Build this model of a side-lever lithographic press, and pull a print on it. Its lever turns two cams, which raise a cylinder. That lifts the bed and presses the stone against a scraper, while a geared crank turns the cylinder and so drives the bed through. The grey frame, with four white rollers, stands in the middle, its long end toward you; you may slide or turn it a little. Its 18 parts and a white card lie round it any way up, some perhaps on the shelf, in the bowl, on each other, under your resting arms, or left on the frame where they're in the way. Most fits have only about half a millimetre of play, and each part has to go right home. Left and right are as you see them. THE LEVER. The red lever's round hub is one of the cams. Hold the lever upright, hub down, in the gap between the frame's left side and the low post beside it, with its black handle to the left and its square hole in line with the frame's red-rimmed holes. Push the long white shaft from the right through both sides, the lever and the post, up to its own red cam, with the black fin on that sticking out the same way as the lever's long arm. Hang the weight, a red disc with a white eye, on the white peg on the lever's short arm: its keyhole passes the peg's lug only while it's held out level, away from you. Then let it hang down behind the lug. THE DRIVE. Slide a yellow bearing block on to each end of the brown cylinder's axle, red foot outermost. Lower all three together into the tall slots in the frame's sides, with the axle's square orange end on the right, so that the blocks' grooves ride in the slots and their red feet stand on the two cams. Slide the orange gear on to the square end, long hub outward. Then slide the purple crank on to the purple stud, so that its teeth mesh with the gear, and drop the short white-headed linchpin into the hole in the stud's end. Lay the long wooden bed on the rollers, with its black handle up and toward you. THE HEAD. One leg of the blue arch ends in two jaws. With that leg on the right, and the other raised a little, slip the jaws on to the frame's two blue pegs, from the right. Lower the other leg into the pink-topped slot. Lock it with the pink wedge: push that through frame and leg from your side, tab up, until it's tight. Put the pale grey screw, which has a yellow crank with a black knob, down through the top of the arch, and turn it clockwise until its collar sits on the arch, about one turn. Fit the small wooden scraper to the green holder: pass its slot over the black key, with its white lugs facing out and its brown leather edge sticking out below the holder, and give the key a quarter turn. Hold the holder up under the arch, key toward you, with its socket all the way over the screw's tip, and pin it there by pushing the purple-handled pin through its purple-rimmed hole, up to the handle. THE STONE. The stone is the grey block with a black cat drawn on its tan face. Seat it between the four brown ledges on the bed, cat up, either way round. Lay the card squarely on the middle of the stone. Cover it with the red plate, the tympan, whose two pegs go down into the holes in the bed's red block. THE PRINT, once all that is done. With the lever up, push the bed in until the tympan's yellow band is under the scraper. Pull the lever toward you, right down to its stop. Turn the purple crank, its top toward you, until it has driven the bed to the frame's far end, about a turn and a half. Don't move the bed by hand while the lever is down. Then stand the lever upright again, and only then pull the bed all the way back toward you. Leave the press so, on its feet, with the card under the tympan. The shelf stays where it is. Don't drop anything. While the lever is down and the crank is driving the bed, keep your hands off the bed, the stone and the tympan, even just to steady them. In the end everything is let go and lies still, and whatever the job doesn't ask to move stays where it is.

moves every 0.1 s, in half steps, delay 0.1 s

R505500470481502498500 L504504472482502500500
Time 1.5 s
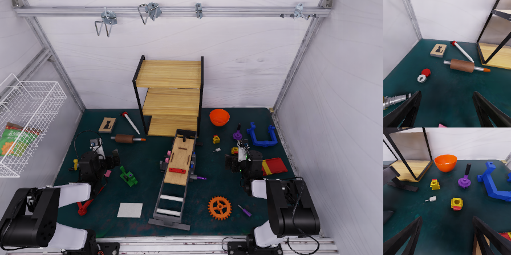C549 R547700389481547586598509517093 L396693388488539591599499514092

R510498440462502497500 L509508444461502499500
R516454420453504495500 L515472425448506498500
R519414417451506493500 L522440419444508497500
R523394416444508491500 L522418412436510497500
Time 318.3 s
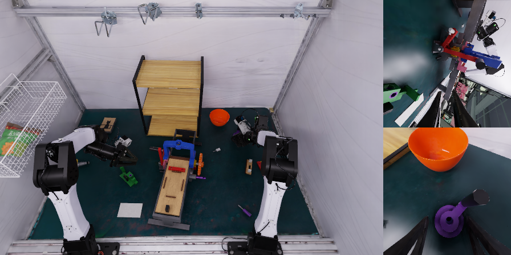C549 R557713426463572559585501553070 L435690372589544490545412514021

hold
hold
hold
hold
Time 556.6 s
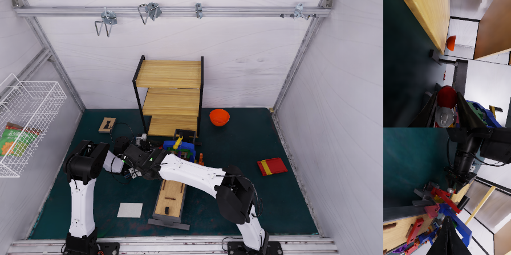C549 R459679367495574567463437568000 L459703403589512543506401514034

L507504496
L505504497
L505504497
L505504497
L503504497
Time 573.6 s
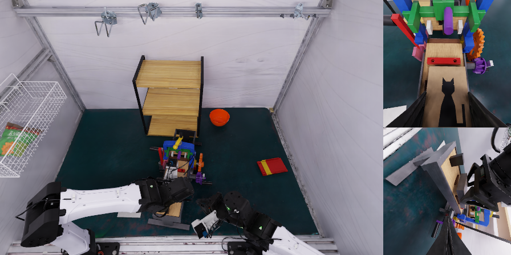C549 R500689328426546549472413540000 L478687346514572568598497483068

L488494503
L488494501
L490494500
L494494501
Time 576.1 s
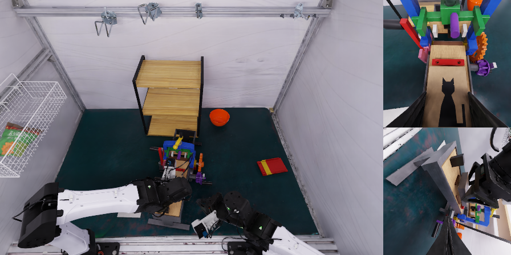C549 R500689328426547548471413540000 L476686347513572569599499484068

L504504501
hold
hold
hold
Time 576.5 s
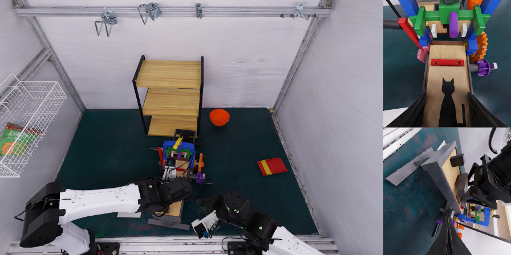C549 R500689328426547548471413540000 L477687347512572569599499484068

L502504500
L504506499501500498490
L501512498
L499518496504502499490
L494520493
L492520492
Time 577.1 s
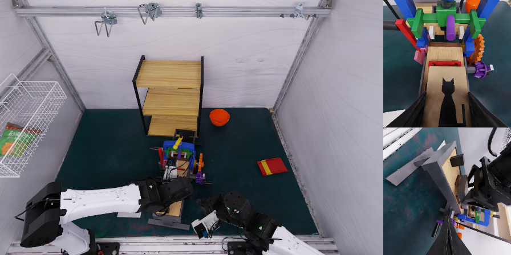C549 R500689328426547548471413540000 L478687348514570570599496484068

L490518492
L488518493497500507490
L488518493497500507490
L487516491497502507490
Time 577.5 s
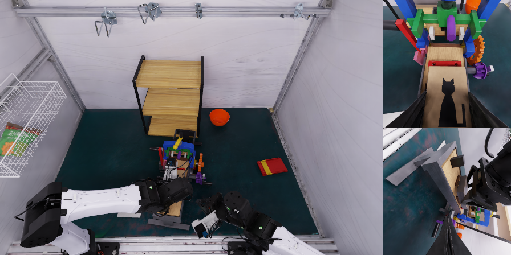C549 R500689328426547548471413540000 L478687348514569570599496484068

L488516493497502507490
L488516493497502507490
L489516490496502507490
L489514490496502507490
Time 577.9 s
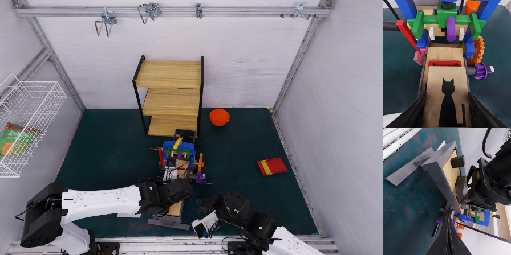C549 R500689328426547548471413540000 L478687348515568572599496484068

L489514490495502505490
L492512492495502505490
L492512492495502505490
L492512494495500505490
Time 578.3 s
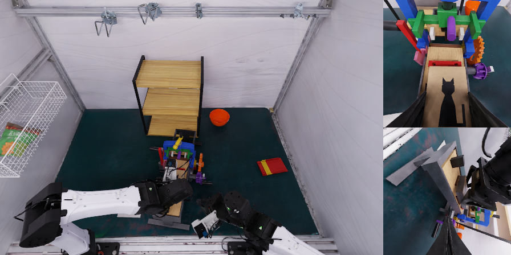C549 R500689328426547548471413540000 L478687348515568572599495484068

L492512494495500505490
L492512494495500505490
L492512494495500505490
L493512496495500505490
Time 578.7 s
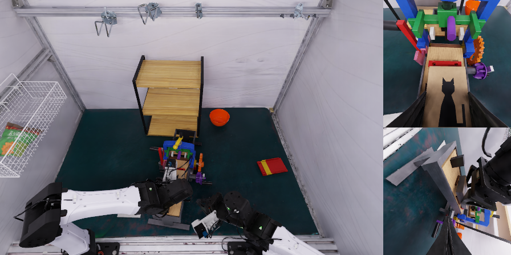C549 R500689328426547548471413540000 L478687348515568572599495484068

L493510496495500505490
L493510496495500505490
L493510496497500505490
L495510495497502505490
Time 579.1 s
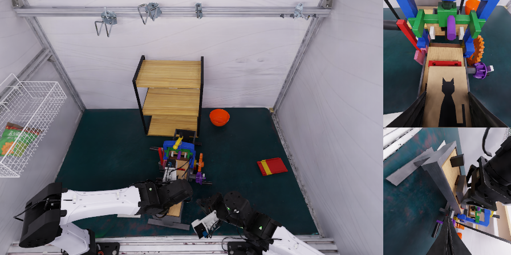C549 R500689328426547548471413540000 L478687348515568572599496484068

L495510497497502505490
L495510497
L495510497
L495510497
L495510497
L495510497
L495510497
L495510497
L495504497
L493498496499500504490
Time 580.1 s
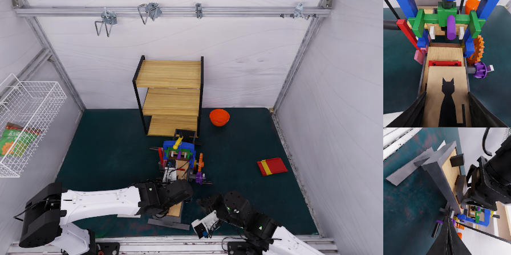C549 R500689328426547548471413540000 L478687348515568572599496484068

L492498494497500507490
L492500492498500509490
L493500496499500506490
L494500499
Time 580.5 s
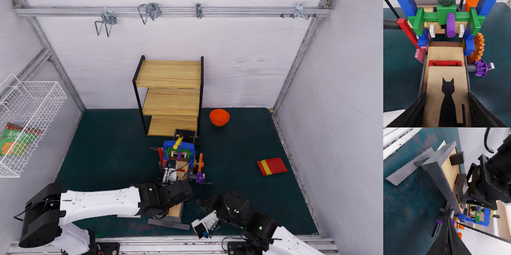C549 R500689328426547548471413540000 L477687346514569571599498483068

L496500501
L496500501
L496500499
L496500501
L496500501
hold
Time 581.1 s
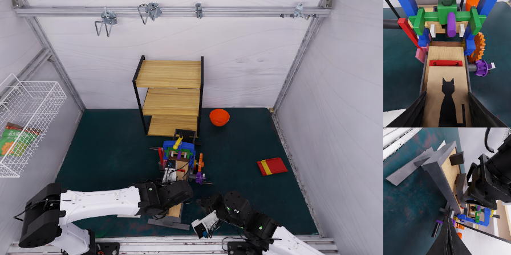C549 R500689328426547548471413540000 L477687346513569571599498484068

hold
hold
L505496503
L505496503
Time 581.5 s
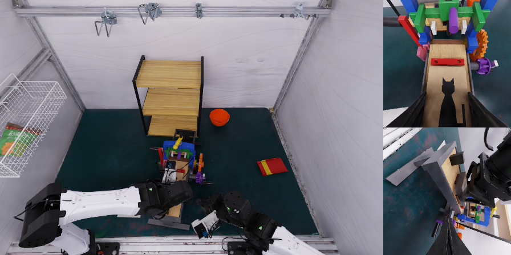C549 R500689328426547548471413540000 L476688346512570570599500483068

L505496505
L503502505502500500490
L505508503500500502490
L505508503
L505506503
L505504503
L505504503
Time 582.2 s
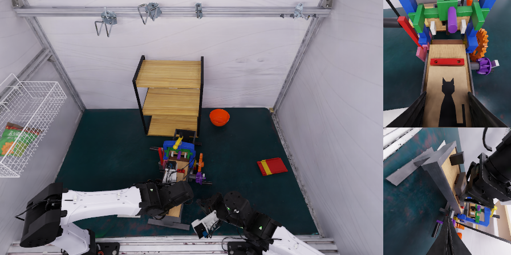C549 R500689328426547548471413540000 L477688346511570571599501483068

L505504503
L505504503
L505504503
L505504503
L504504501
L504504501
L504504501
L504504501
L502504501
L502502501500500498517
L500500500500498500517
L502500500500500500515
L511500495
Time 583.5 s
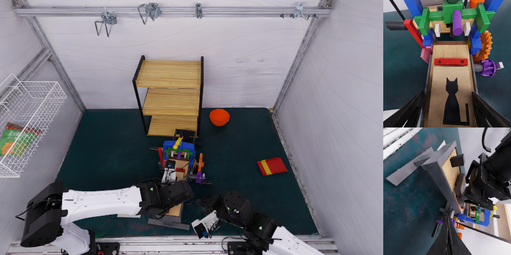C549 R500689328426547548471413540000 L475688347508569572599503485083

L511500495
L511500495
L511500495
L511500495
L509500496
L509500496
L509500496
L509500496
L509500496
L507500496
L509500496
L509500496
L507500496
L507500496
L504488493498500500500
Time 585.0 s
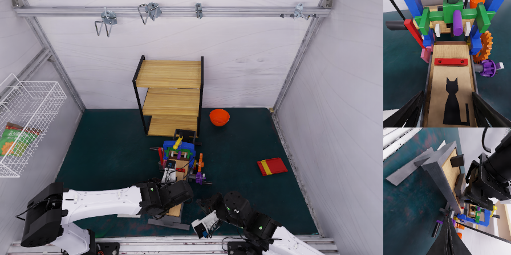C549 R500689328426547548471413540000 L475688347508569572599503485083

L502476489499498502500
R502502500498502500500 L505466485
R504504499496504499500 L509456486503498495500
R516510508482518502540 L510460491505500495500
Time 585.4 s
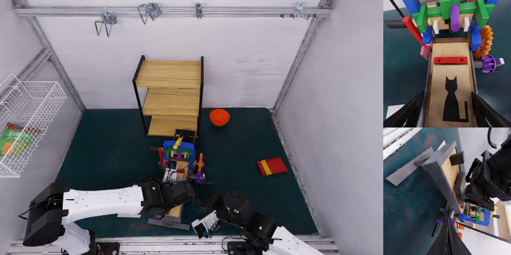C549 R500690328426547548471413541007 L475687343506574567598508482083

R531516519468532505540 L510464500507502494500
R543512527461544509540 L496442501502516500495
R546506530458550512540 L483420498497530507495
R546498530457554516540 L454406486492556510500
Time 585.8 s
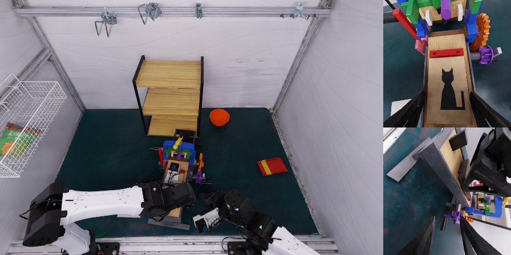C549 R506693331435554553481420558065 L475687340508578562596511473079

R549496532457558518526 L428396482488578511500
R555498534456564521510 L398420477490592517500
R558498536454568523500 L378460471490598525500
R565498540453578528500 L372502471491600533500
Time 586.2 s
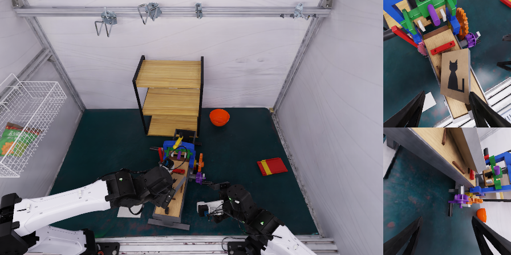C549 R514694337448561559508435575091 L465675336531585543576505436079

R568498543454584530500 L365528468491602539500
R575498546456592533500 L372536471492604535500
R578498549459596534500 L398518477496608519500
R579498549463600535500 L407528491501602514500
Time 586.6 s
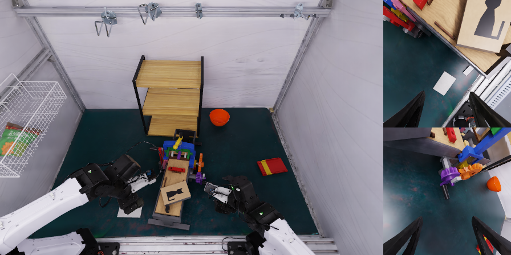C549 R526696345467571563550457575091 L440685330523596514540504409079

R580496551467602535500 L412544500505596513500
R580494551471606536500 L429560511509574510500
R580494553477608534500 L446568523513556509500
R582494550483610533500 L466558529517536504500
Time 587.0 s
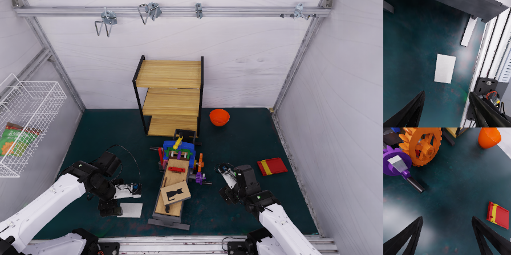C549 R539698353489580560587478544091 L426697326519598494506493400079

R584496550487610530500 L478544538521522501500
R585494548490612529500 L492526543525510500500
R586492550494614526500 L501516541525504500500
R587496547497616523500 L504504542527500500500
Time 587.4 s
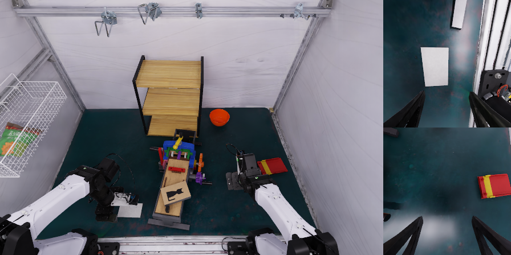C549 R553700361510586551600493493091 L423705324517598488496489401079

R589498545498616519500 L502496545527496500500
R590500540502618516500 L502490545527496500500
R589498538503618512500 L502488545525496500500
R589498536506616507500 L502488543525496500500
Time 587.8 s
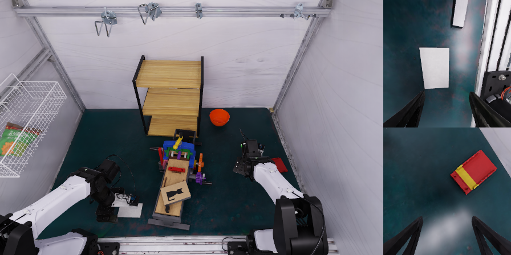C549 R567702370529589535576501435091 L424706324518598490496490401079

R590498534505614503500 L501488541525496500500
R583500530506604499500 L501488537523498501500
R576500525505594497500 L499490529517498502500
R560498519505572495500 L496494519509498502500
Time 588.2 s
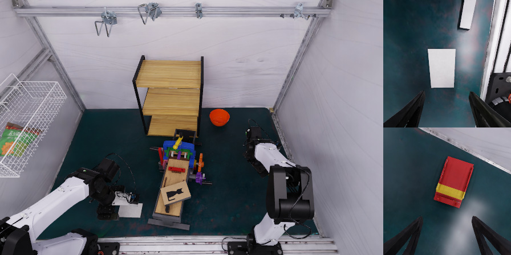C549 R578703377539589522540505408091 L424705328518598498496498400079

R549496515503554493500 L498496511
R536502504498532492500 L499496506
R528510497496516493500 L499496504
R520508489494508493500 L501496504
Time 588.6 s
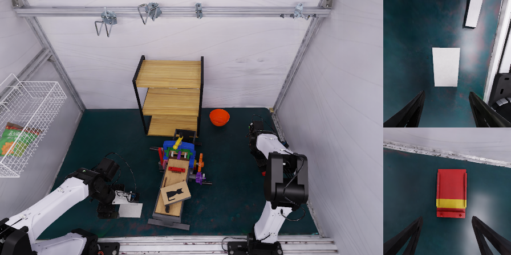C549 R583705380543589515521507402091 L424705329517598499497500400079

R514504490494506493500 L501496504
R510502491494504493500
R510502491494504493500
R510500491496504493500
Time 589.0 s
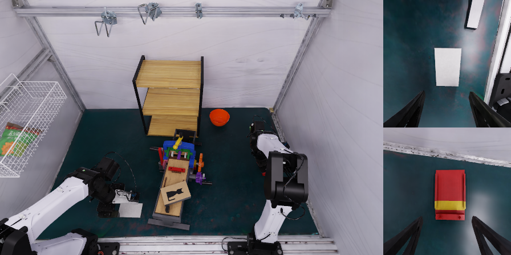C549 R584705380543589515520507402091 L424705329518598500497501400079

R511500493496504493500
R509500494497502495500
R507500494495502497500
R503498495
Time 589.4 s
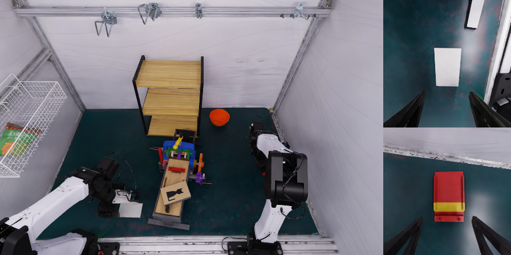C549 R585705379545588513519505402091 L424705329518598500497500400079

R501498498
hold
R500496502
hold
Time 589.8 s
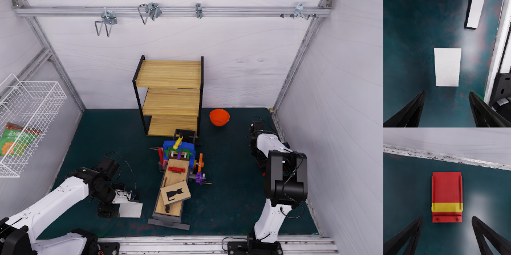C549 R585705379546588512519504402091 L424705329518598500497500400079

hold
hold
L520478497497488497511
L538456495495476495511
L570426502495468489506
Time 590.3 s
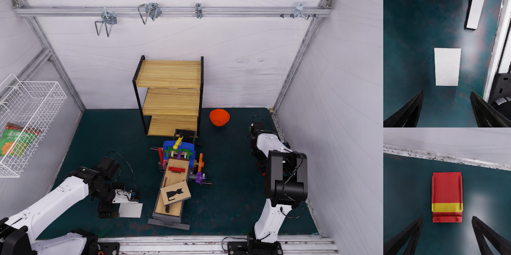C549 R585705379546588512518504402091 L426702330518598500499500400089

L591410503496462484500
L613404508497460480500
L624408512499456478500
L633420516498456476500
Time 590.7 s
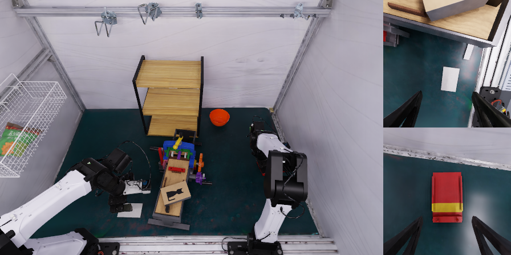C549 R585705379546588512518504402091 L444686332527596505511503401089

L640428518500456475500
L634448520501460477500
L627460523505462476500
L600476524506470480500
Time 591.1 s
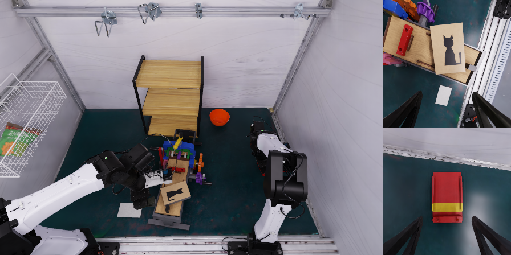C549 R585705379546588512518504402091 L465677332536593508524499403089

L581484522506476484500
L554496520507484488500
L535508518506492492500
L520508516507494494500
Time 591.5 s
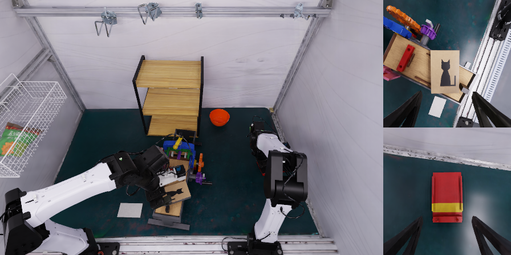C549 R585705379546588512518504402091 L474676332539591510531497405089

L513506513507496496500
L509506512506496499500
L507506511506496499500
L506506509506498499500
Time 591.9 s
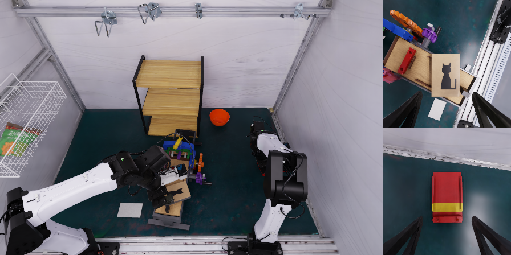C549 R585705379546588512518504402091 L475676333540591511531497405089

L506506509506498499500
L506506507
L503506505
L503502503
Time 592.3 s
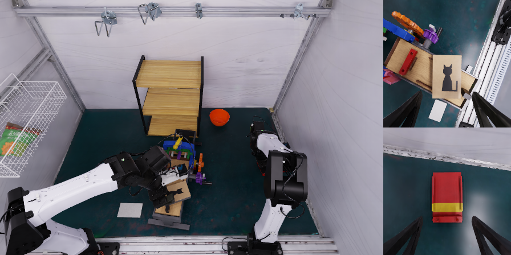C549 R585705379546588512518504402091 L476677334540591513532499405089

hold
hold
hold
hold
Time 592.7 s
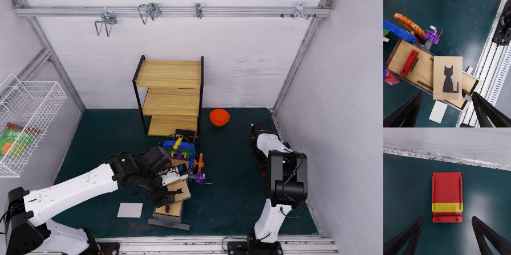C549 R585705379546588512518504402091 L476677334541590514532500405089

L509512504500500498500
L520524508501500496500
L525536509
L527540508501502498500
L522536507500502498500
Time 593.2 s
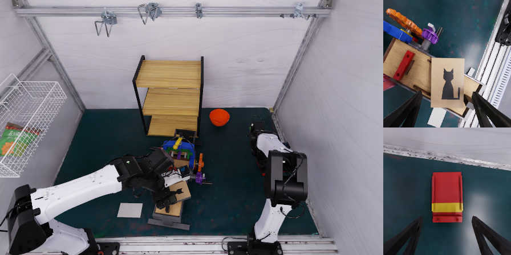C549 R585705379546588512518504402091 L478683335540591513532499405089

L515532505500500500500
L509520504
L507508503
L505498503
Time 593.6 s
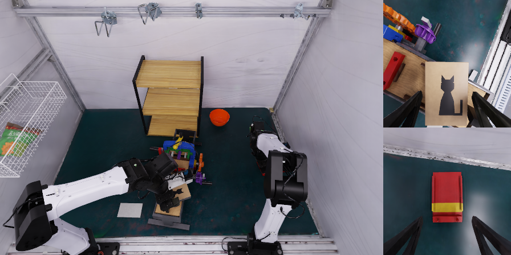C549 R585705379546588512518504402091 L480687335540591512532499405089

L502498501
hold
hold
hold
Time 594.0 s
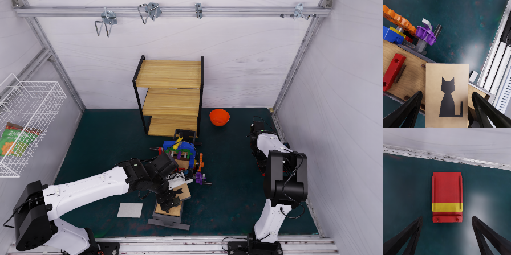C549 R585705379546588512518504402091 L480687335540591513532499405089

hold
L500500500500500500460
L500500500500500500460
L500500500500500500460
L500500498500500500460
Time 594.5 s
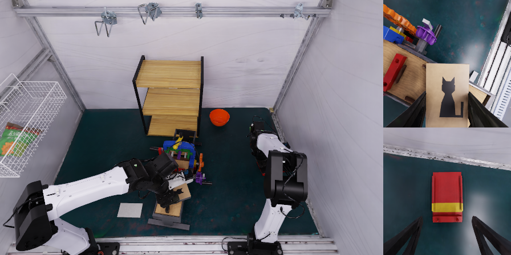C549 R585705379546588512518504402091 L480687335540591513532499405068

L500500498500500500460
L500500498500500500460
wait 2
L498496499
L494490499499500502490
L493480506499498502490
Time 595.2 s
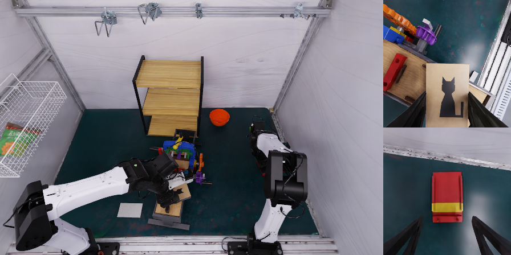C549 R585705379546588512518504402091 L480687335540591513532500405068

L493470512499496504490
L494460520499484504490
L498452527500474500490
L497448530501458498490
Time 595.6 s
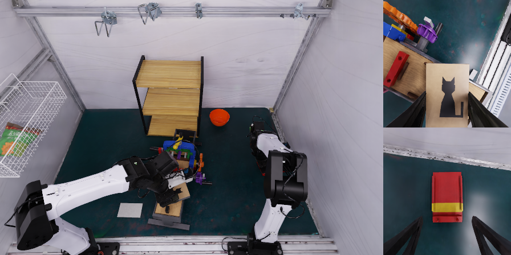C549 R585705379545588512518504402091 L479684336537592514536499407068

L494448528501448498490
L493450530501432498490
L491450533503420495490
L492460535503410495490
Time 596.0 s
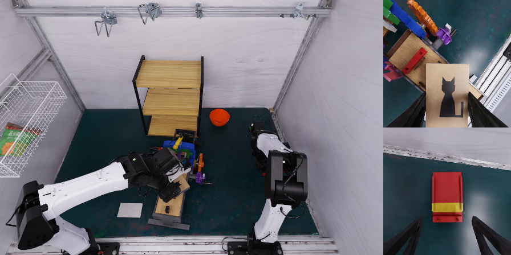C549 R585705379546588512518504402091 L478679339532592523561499420068

L488470538503402495490
L489486540505402495490
L488498538505404495490
L492510535507416494490
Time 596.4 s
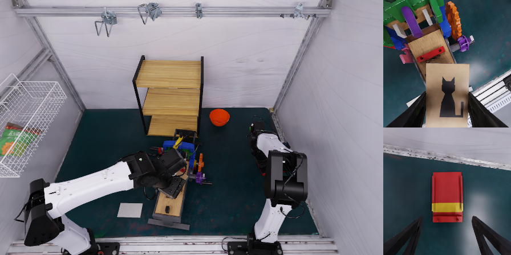C549 R585705379546588512518504402091 L477679342518592535591498458068

L496516534507428494490
L499520529509448494490
L502522526509464496490
L501522520508480498490
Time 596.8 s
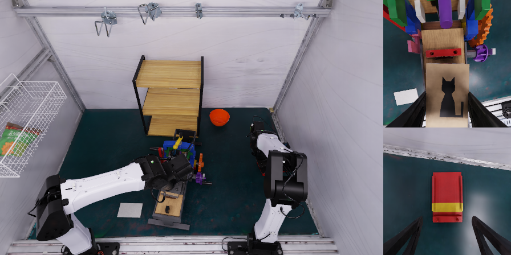C549 R585705379546588512518504402091 L477684344510592538598497480068

L495526514507490503490
L495516512505494505490
L495502514507496503490
L496498511505498503490
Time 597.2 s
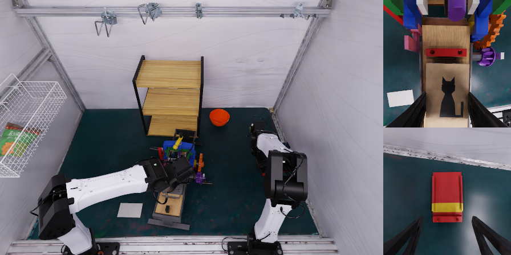C549 R585705379546588512518504402091 L477687345509592539599497484068

L496498511505498503490
L496498509505498505490
L496498509505498505490
L496498509
